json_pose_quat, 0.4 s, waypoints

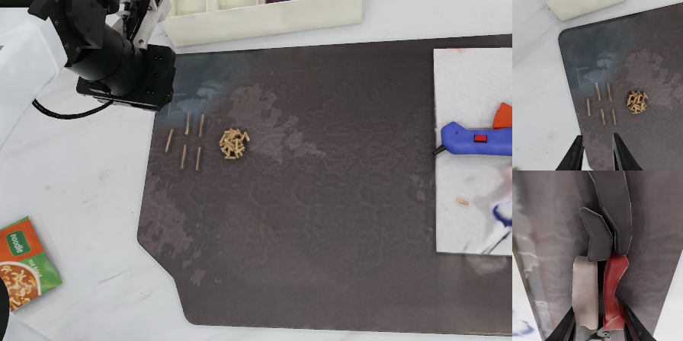R 319 -314 20, 1 0 -100, -2 -100 0, 45. L 369 274 124, 25 -5 -97, -20 -98 0, 27. Camera 10 11 719, 39 20 -90, 7 -98 -18
{"right": {"position": [0.319, -0.314, 0.020], "rotation": [0.000, -1.000, 0.009, -0.006], "gripper": 0.045}, "left": {"position": [0.369, 0.274, 0.124], "rotation": [0.013, 0.987, -0.100, 0.127], "gripper": 0.027}}

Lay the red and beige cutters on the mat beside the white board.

{"right": {"position": [0.316, -0.315, 0.024], "rotation": [0.000, -1.000, 0.009, -0.002], "gripper": 0.066}, "left": {"gripper": 0.028}}
